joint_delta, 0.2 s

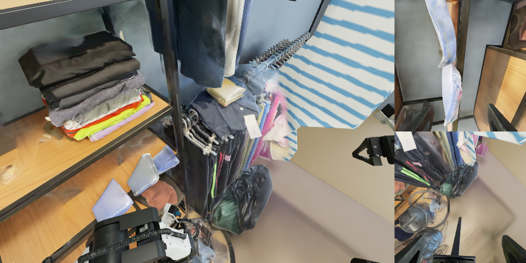R joints -13 76 98 -85 -7 -12, 269 -438 314, 46 3 -89, 3 -100 -2, 94. L joints -72 132 60 -73 -63 -65, 205 250 21, 74 62 -26, -12 -25 -96, 64. Camera -4 51 727, 66 -1 -75, -2 -100 0

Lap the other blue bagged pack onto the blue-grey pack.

R500500500500500500501 L487514474448547466501
